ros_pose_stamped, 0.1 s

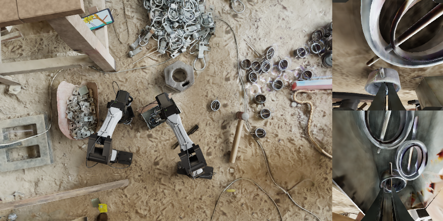R 296 -42 54, 8 -7 -99, 82 57 3, 16. L 222 192 13, -18 -15 -97, 52 -85 3, 5. Camera 215 -27 1444, 6 1 -100, 17 -99 0
right_pose: {position: {x: 0.2957, y: -0.0418, z: 0.0542}, orientation: {x: 0.462, y: 0.885, z: -0.012, w: 0.053}}
right_gripper: {position: 0.0165}
left_pose: {position: {x: 0.2221, y: 0.1922, z: 0.0126}, orientation: {x: 0.956, y: 0.268, z: -0.108, w: 0.048}}
left_gripper: {position: 0.0049}

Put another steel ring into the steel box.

right_pose: {position: {x: 0.3008, y: -0.0361, z: 0.0921}, orientation: {x: 0.472, y: 0.879, z: 0.012, w: 0.062}}
right_gripper: {position: 0.0181}
left_pose: {position: {x: 0.2285, y: 0.1951, z: 0.0417}, orientation: {x: 0.960, y: 0.263, z: -0.089, w: 0.048}}
left_gripper: {position: 0.0000}
